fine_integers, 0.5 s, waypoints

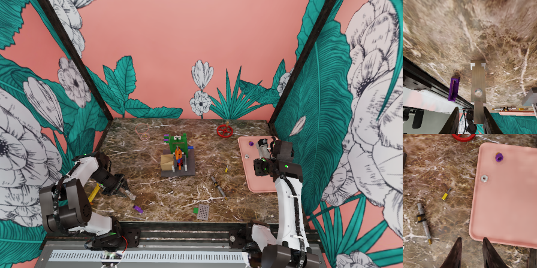R 264 -327 218, 56 10 -82, 17 -99 0, 25. L 175 288 81, -18 -47 -86, 96 -27 -5, 29. Camera -122 -60 910, 63 -1 -78, 1 -100 2
26446,-32735,21811,-29401,-2505,-9116,2495,17460,28841,8124,22136,17020,-6493,2932

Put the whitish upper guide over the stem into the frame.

26702,-32683,22186,-29393,-2503,-9076,2480,18214,28641,8127,21851,16968,-5825,2982
